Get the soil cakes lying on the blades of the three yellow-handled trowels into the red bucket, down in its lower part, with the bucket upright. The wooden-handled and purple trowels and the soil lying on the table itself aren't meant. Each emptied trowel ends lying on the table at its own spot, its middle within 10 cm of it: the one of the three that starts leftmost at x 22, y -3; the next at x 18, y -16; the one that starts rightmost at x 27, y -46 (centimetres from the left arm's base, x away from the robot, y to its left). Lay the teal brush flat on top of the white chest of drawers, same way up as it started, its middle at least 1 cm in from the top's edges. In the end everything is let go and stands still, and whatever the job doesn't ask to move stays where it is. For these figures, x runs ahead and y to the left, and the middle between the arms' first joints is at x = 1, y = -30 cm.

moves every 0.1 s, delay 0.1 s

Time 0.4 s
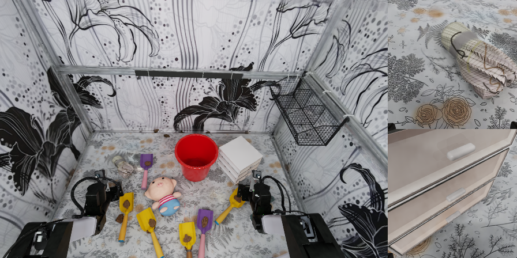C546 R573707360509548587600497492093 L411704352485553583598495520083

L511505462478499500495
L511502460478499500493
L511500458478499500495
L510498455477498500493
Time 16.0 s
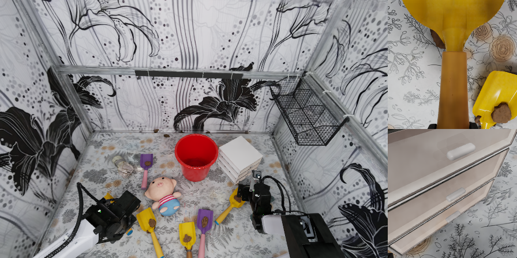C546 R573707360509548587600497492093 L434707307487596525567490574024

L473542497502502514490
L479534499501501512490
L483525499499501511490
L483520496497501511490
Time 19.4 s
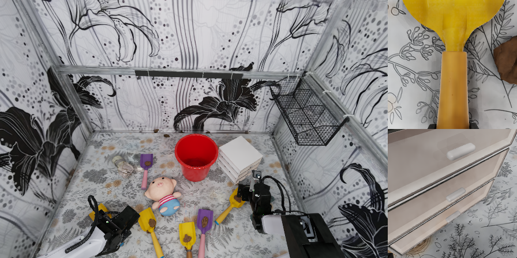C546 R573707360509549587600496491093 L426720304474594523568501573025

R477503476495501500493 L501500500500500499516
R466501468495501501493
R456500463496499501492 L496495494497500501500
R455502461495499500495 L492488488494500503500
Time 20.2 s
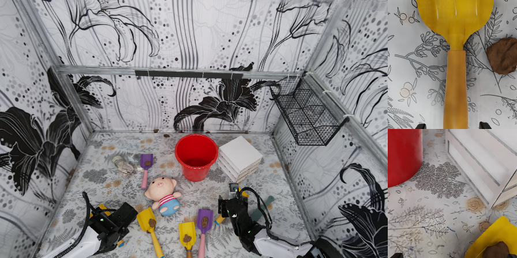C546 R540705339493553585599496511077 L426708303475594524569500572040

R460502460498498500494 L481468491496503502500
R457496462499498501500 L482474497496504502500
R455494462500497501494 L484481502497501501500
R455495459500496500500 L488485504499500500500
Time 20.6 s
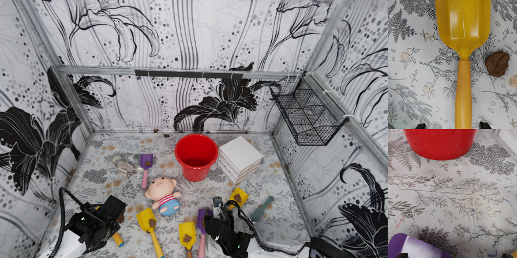C546 R520706322480555581597497526069 L420697303475594523568500573040

R456496457500496500494 L494491502
R456495455501495500500 L498496500
R455495454501495500494
R455495452501495500500
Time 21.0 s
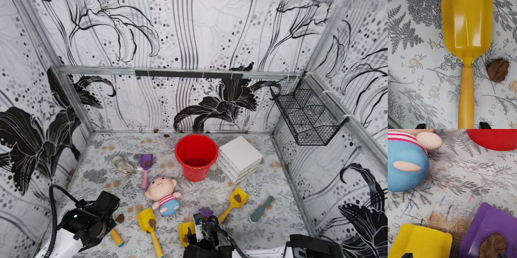C546 R504705307470556577593498538062 L419695303475594523568500573040

R454498451501495500493
R455500449501495501495
R461505454502496500495
R467507460502497500500
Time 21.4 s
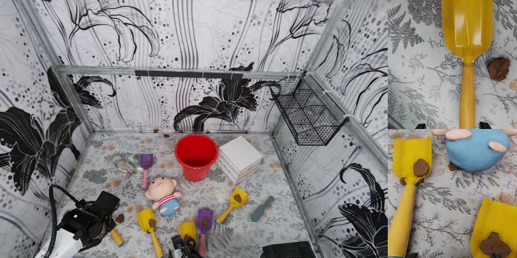C546 R485706286459557571587501549054 L419695303475594523569501573040

R478506473502499500500
R486504482503499499500
R495500493503501499500
R500498499504502499500
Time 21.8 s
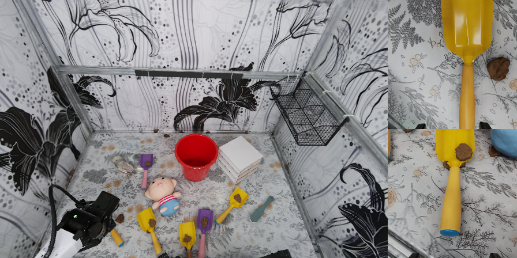C546 R479708279456557569585502552054 L419695303475594523569500573040

R502498502504502499500
R502498502504502499500
R502498502504502499500
R503498502504502498500
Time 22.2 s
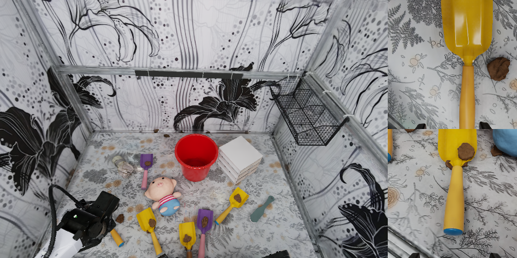C546 R479708279457557570586502551054 L419695303475594523569500573040

R502498502503501498500
R502498502
hold
hold
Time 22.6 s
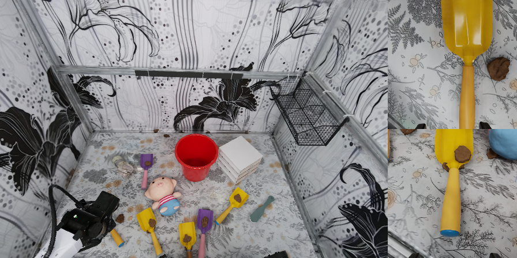C546 R480708280458555572586499550054 L419695303475594523569500573040

hold
hold
hold
R492498504499498500500
R485495509498497500500
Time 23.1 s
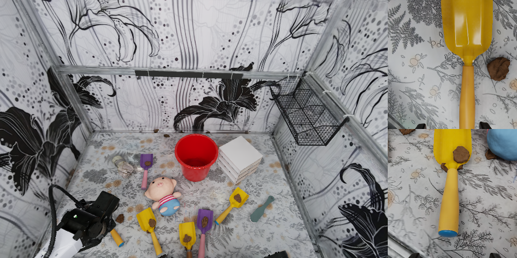C546 R479707280458555572586498551054 L419695303475594523569500573040

R474496525498497501500
R465498538496498502500
R467513539496499502500
R471526532497498502500
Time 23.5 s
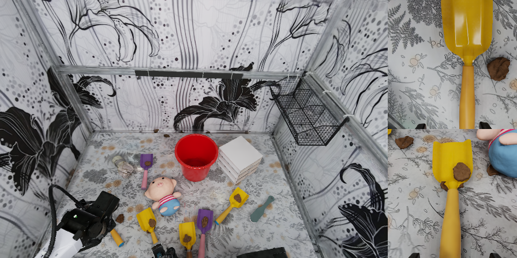C546 R473707292461555573588500547054 L419695303475594523569500573040

R481533517497497501500
R488533507497497501500
R493524502497497501500
R498521501498498500500
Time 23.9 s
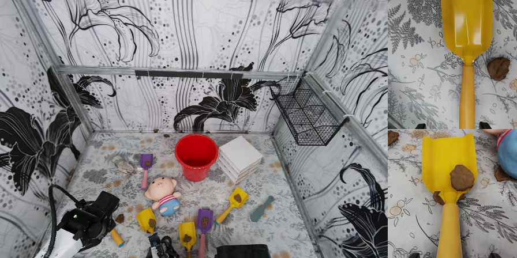C546 R469716296462556573588499547054 L419695303475594523569500573040

R500515499498497499500
R502512499498498499500
R502508499498498499500
R502508499498498499500
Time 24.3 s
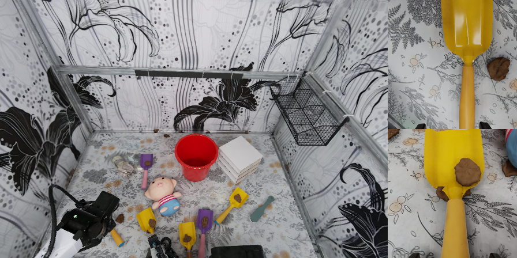C546 R469718296461556573588499547054 L419695303475594523569500573040

R502508499498498499500
R502508499498498499500
R502507499498498499500
R502505500
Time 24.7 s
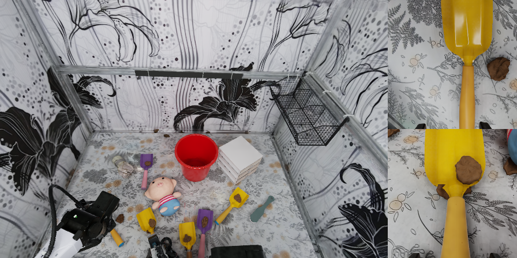C546 R469719296461557572588499548054 L419695303475594523569500573040

R501503501
R500501500
hold
hold
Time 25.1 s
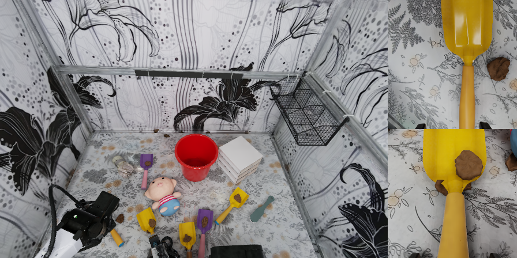C546 R469720296460558571587499549054 L419695303475594523569500573040

hold
R500500500500500500460
R500500500500500500460
R500500500500500500466
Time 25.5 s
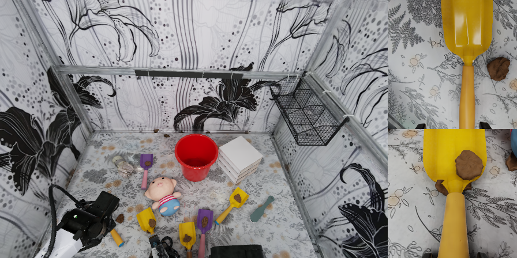C546 R469720296460558571587500549025 L419695303475594523569500573040

R500500500500500500477
R500500500500500500477
R500500500500500500477
R504496500500500497490
R507491500500501495490
R510477499498502495490
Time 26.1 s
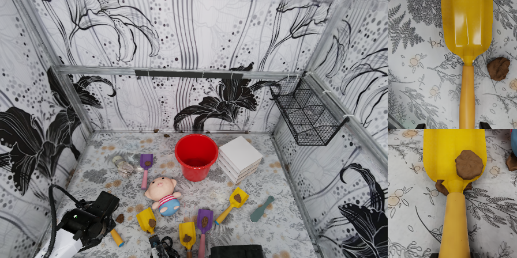C546 R469720296461558571587499549025 L419695303475594523569500573040

R511461498496503495490
R511441500493506500490
R507425502490509506490
R509418515489513510490
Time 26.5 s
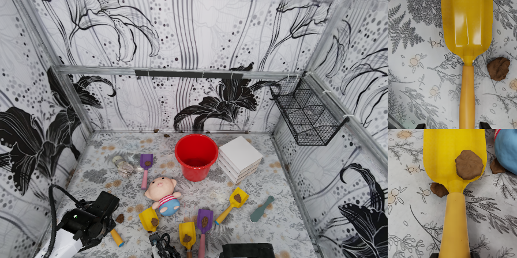C546 R472709296465564569588498547025 L419695303475594523569500573040

R515420527488516511490
R523429541489518510490
R528436546489518509490
R531440548489518509490
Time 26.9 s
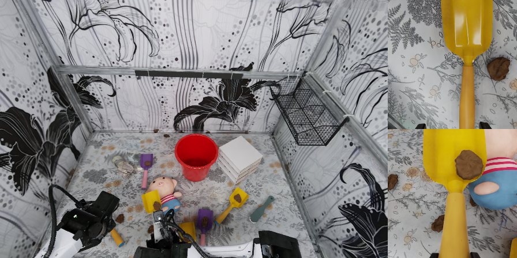C546 R475687308470568567595512530025 L419695303475594523569500573040

R531441548488518510490
R530441547488518511490
R530441547487518513490
R527448543488516513490
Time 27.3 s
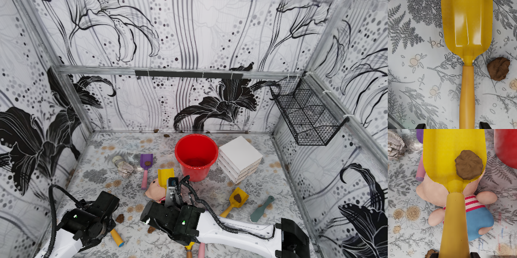C546 R484669329478573564597525504025 L419695303475594523569500573040

R525457538488515513490
R517471528492511510490
R511483521494508507490
R504491509496504504490
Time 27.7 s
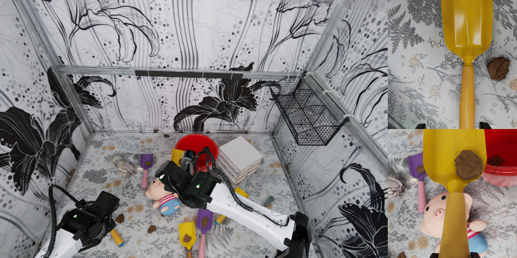C546 R490661341480576562594533489025 L419695303475594523569500573040

R500491503498502503490
R499489500500501504490
R499487500501502504490
R499487500501502504490
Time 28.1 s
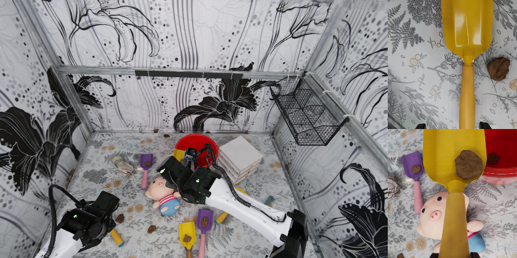C546 R490662341481578560594532488025 L419695303475594523569500573040

R499487501502502504490
R499489501502501503490
R500493501
R500494501
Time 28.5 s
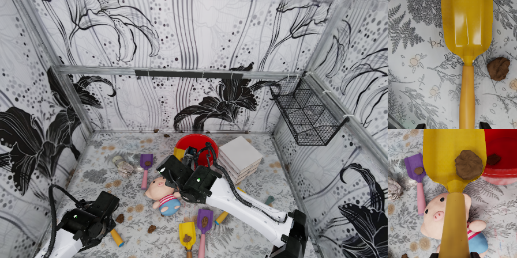C546 R490660341480577560593534487025 L419695303475594523569500573040

R500494500
R501495500
R501497500
R501497500
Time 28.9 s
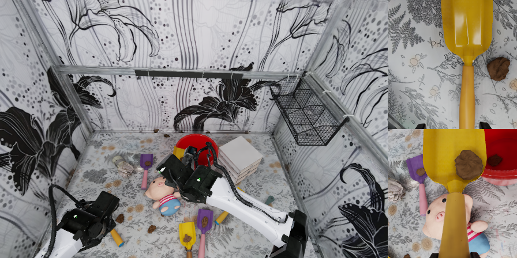C546 R490659342479577561593535487025 L419695303475594523569500573040

R501498500
R501498500
R501498500
R501498500
R501498500
R501498500
R501498500
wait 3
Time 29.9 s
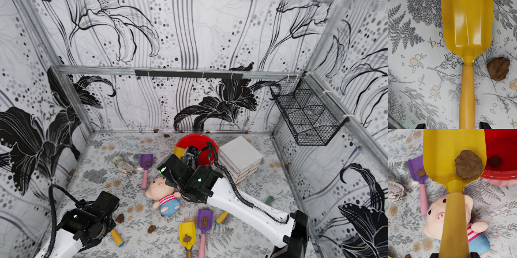C546 R490659342479576561593536487025 L419695303475594523569500573040

hold
R503504502495501501490
R506508504490502502490
R512511515483506505490
R516516526478509507490
R518527535473512508490
R518538536469512508490
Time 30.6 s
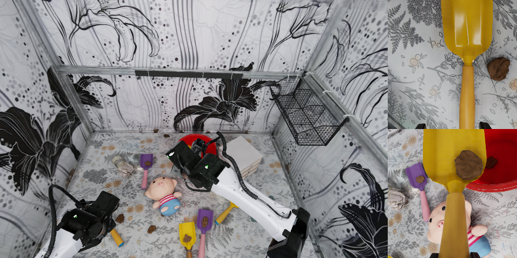C546 R496657352479581554587541473025 L419695303475594523569500573040

R515544532466511510490
R513545528466510512490
R510542518467509514490
R507540510467508515490
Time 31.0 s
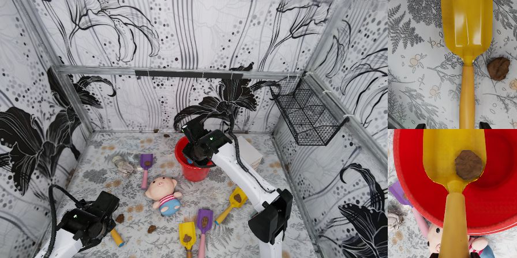C546 R505667368476591533575539447025 L419695303475594523569500573040

R505535503467508517490
R504530500466509518490
R505524496468509519490
R508518494469509520490
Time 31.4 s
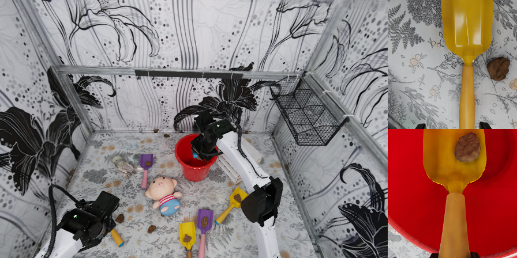C546 R508672373466593517564536432025 L419695303475594523569500573040

R507513493476507515490
R504509495483505512490
R498510493487502507490
R494512491489500505490
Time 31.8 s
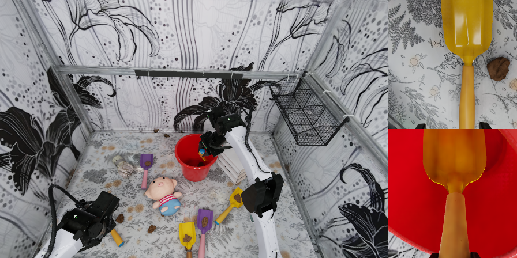C546 R513671375457590509554534423025 L419695303475594523569500573040

R492513491490499504490
R493515492490499503490
R494515493491499503490
R494515493491499503490
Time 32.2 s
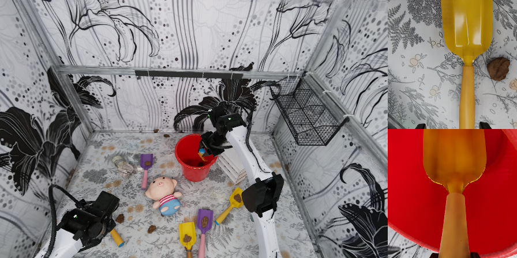C546 R513671374456590508553533422025 L419695303475594523569500573040

R495514494492499502490
R497511495494499501490
R499506497496500501490
hold
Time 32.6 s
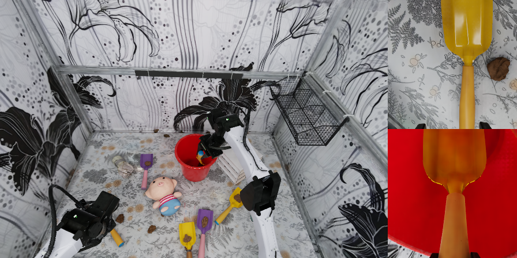C546 R511675373455589501554528420025 L419695303475594523569500573040

R500498499
hold
hold
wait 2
R501498500
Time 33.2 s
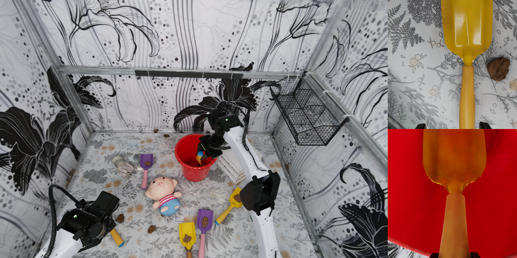C546 R511676372454589500553528420025 L419695303475594523569500573040

R501497501
R501497501
R500497501
R500497501
R500497501
R501497501
R500497501
R500497501
R500497500
R499493502507499496490
R497489503512498493490
R489477495520495488490
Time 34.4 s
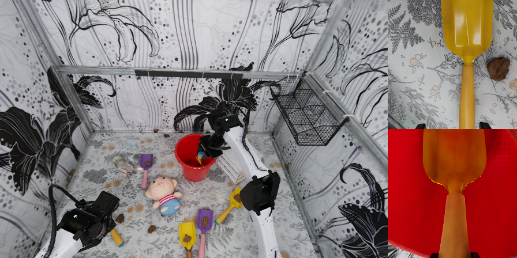C546 R512675373457590503554529421025 L419695303475594523569500573040

R480467487527491485490
R473458478532489483490
R471454476535488482490
R472458477537488482490
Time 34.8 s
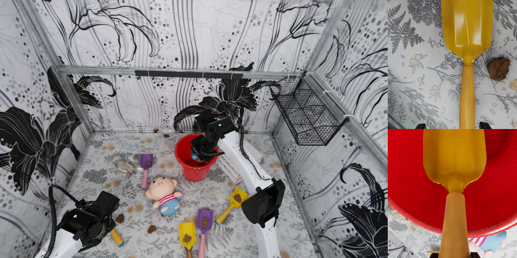C546 R502663363467592523567540438025 L419695303475594523569500573040

R473463479537489482490
R472472477536489483490
R469474477537489484490
R465485471535489485490
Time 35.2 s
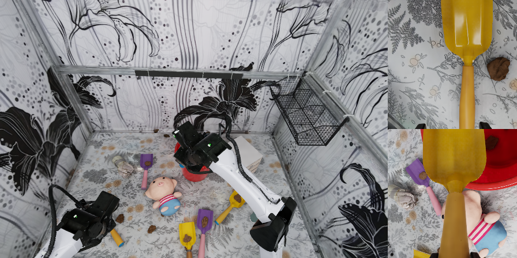C546 R490653348474583549584545469025 L419695303475594523569500573040

R460492468534488486490
R458510466529488487490
R457523465526488488490
R460536465522489489490
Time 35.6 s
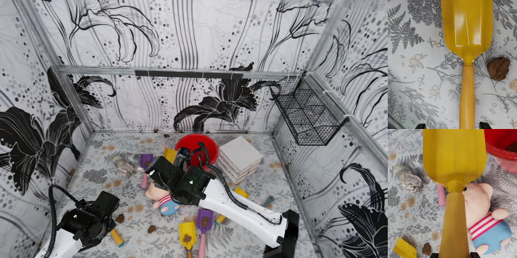C546 R478658333474574561592538493025 L419695303475594523569500573040

R461541465521489490490
R462543465520489492490
R461546464520489492490
R461555464519489491490
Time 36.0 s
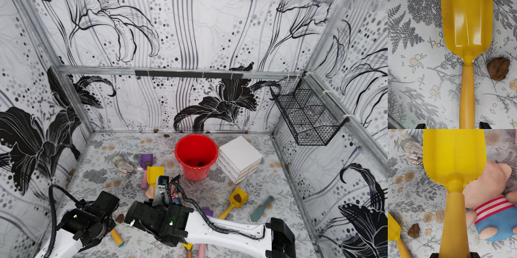C546 R468672317470567567595528514025 L419695303475594523569500573040

R462561463519488490490
R467567466518488490490
R470569468517489490490
R476569477515491491490
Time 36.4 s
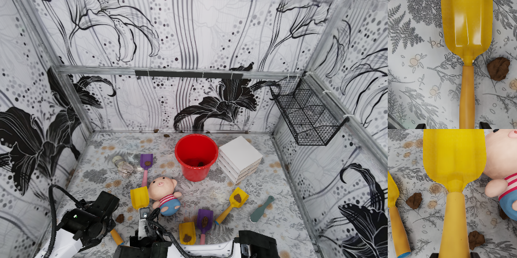C546 R457696300466562571593513534025 L419695303475594523569500573040

R482568482512493492490
R492558492510497493490
R498548497508499495490
R503535501507500496490
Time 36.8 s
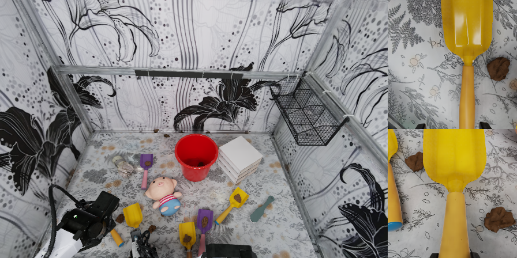C546 R453713296465561571591505540025 L419695303475594523569500573040

R507529502506501496490
R506520502506501496490
R506515502505501496490
R506512502505501497490
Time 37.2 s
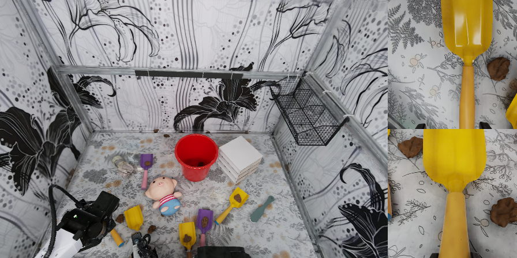C546 R454717296466561572591504540025 L419695303475594523569500573040

R506511502505501497490
R506511502505501496490
R507512502505501496490
R507511501504500496490
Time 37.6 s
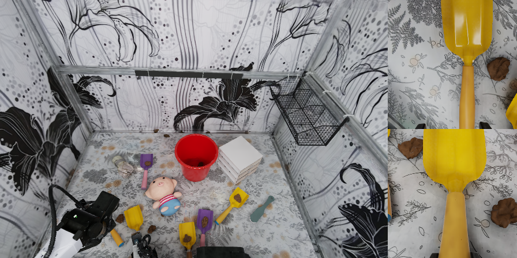C546 R454719296467559573592502540025 L419695303475594523569500573040

R505508501503500497490
R502502501
hold
hold
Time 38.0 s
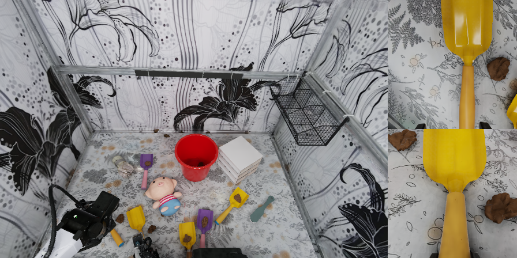C546 R455720297468558575592499540025 L419695303475594523569500573040

hold
hold
R499500500500500500518
R499500500500500500518
R499500500500500500516
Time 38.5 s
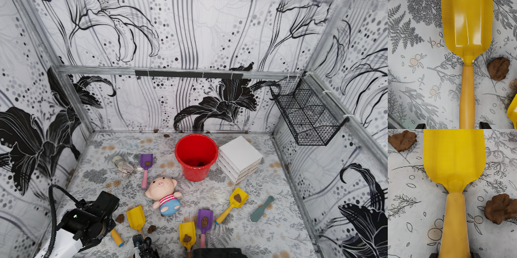C546 R455720297468558575592499540041 L419695303475594523569500573040

hold
hold
hold
R504495499498500498500
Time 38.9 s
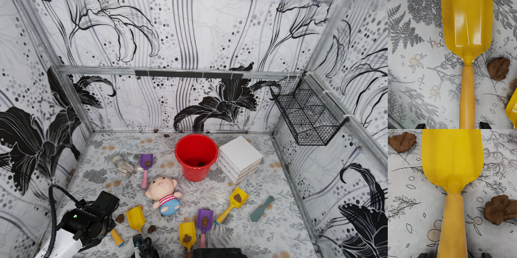C546 R455720297468558575592499540041 L419695303475594523569500573040

R508489498498501496500
R512471498494505498500
R513453497490508502500
R520439500485515508500
